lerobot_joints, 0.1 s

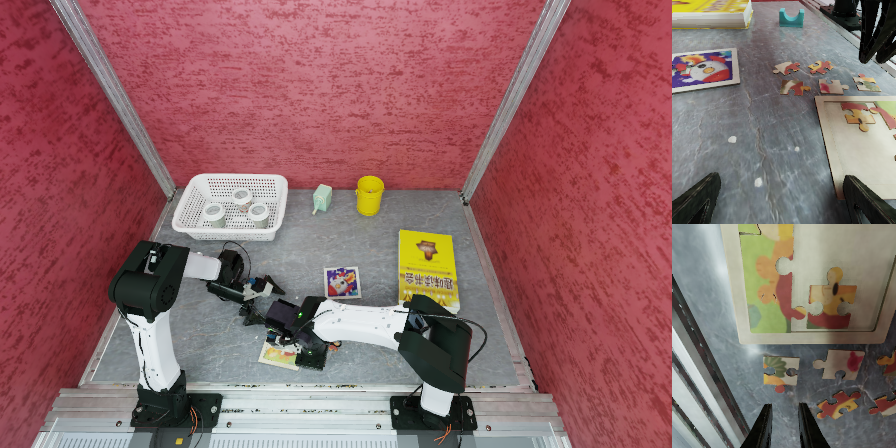R joints 68 101 67 -55 1 -11, 117 -19 43, 1 1 -100, 98 -18 1, 19. L joints -10 117 54 -31 67 95, 259 104 15, -19 -90 -40, -98 21 1, 93. Camera -118 -66 866, 63 0 -78, 1 -100 1
{"right_j1.pos": 67.7, "right_j2.pos": 100.6, "right_j3.pos": 66.8, "right_j4.pos": -55.2, "right_j5.pos": 0.6, "right_j6.pos": -11.4, "right_grip.pos": 20, "left_j1.pos": -10.2, "left_j2.pos": 116.8, "left_j3.pos": 53.5, "left_j4.pos": -31.4, "left_j5.pos": 66.7, "left_j6.pos": 94.8, "left_grip.pos": 99}

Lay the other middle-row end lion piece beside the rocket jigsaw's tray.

{"right_j1.pos": 67.3, "right_j2.pos": 108.5, "right_j3.pos": 75.2, "right_j4.pos": -56.3, "right_j5.pos": 0.4, "right_j6.pos": -12.9, "right_grip.pos": 18, "left_j1.pos": -10.2, "left_j2.pos": 117.0, "left_j3.pos": 52.8, "left_j4.pos": -29.6, "left_j5.pos": 63.8, "left_j6.pos": 95.5, "left_grip.pos": 100}
